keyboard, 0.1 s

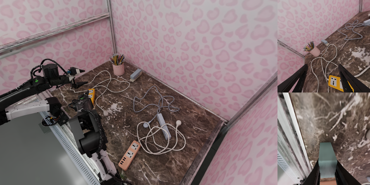R -272 777 404, -1 100 0, 68 1 73, 30. L -355 601 670, 83 26 49, 32 50 -81, 78. Camera 826, 0 75 66, 100 0 0

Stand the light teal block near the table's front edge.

R> a1 x30
